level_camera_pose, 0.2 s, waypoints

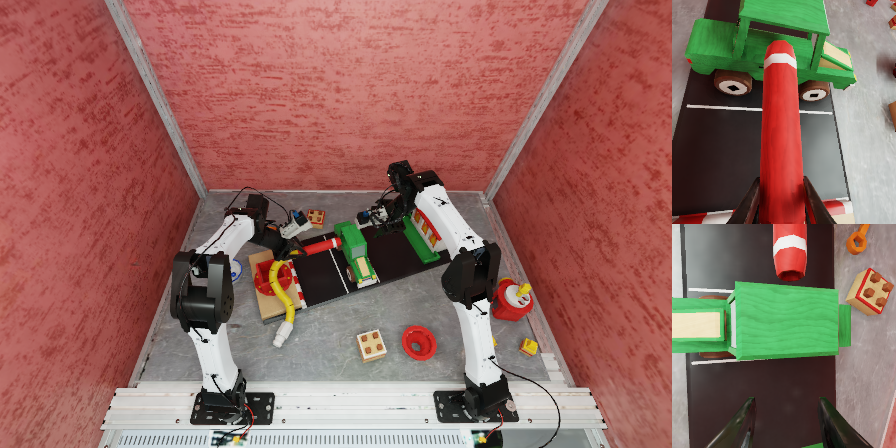R 126 732 573, -47 88 8, -32 -26 91, 44. L -94 765 512, 74 66 9, 32 -24 -92, 28. Camera 886, 1 78 63, 100 -1 0
R532683393453588508468474591044 L477691378574566509532476408028

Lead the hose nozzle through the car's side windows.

R532683393453588508468475591044 L478693378574567506532473409000
